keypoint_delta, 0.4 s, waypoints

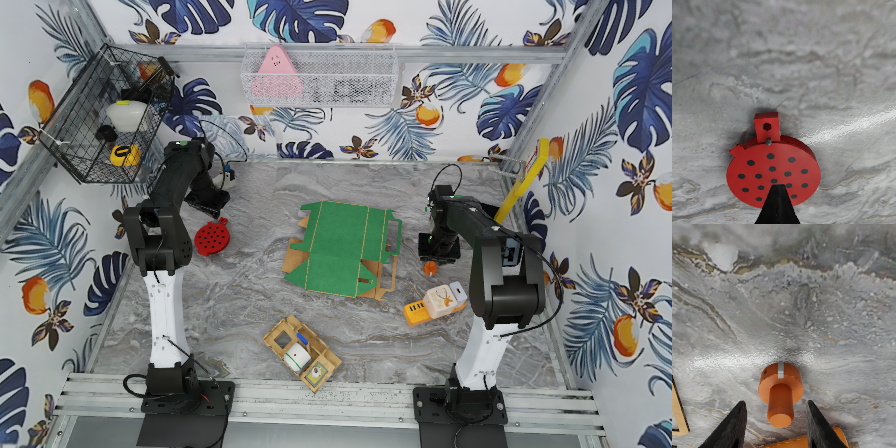R 252 858 457, 0 100 2, 100 0 -10, 41. L -356 832 597, 0 100 -2, 93 0 -37, 0. Camera 903, -1 83 56, 100 1 0

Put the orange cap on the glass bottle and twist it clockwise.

R502511501535500491466500498 L500500500500499500500499500
